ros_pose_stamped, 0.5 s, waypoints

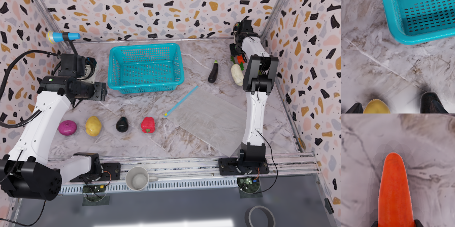R 620 -406 29, 52 -24 -82, 1 -96 29, 28. L 270 273 191, 51 -8 -85, -15 -99 0, 65. Camera -187 8 842, 47 -2 -88, -4 -100 0
right_pose: {position: {x: 0.6198, y: -0.4058, z: 0.0292}, orientation: {x: 0.953, y: 0.046, z: 0.264, w: 0.138}}
right_gripper: {position: 0.0279}
left_pose: {position: {x: 0.2704, y: 0.2728, z: 0.1906}, orientation: {x: 0.960, y: -0.073, z: 0.270, w: 0.021}}
left_gripper: {position: 0.0653}

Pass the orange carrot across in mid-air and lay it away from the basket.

right_pose: {position: {x: 0.6197, y: -0.4052, z: 0.0320}, orientation: {x: 0.953, y: 0.048, z: 0.265, w: 0.136}}
right_gripper: {position: 0.0499}
left_pose: {position: {x: 0.2703, y: 0.2730, z: 0.1899}, orientation: {x: 0.960, y: -0.069, z: 0.270, w: 0.021}}
left_gripper: {position: 0.0663}
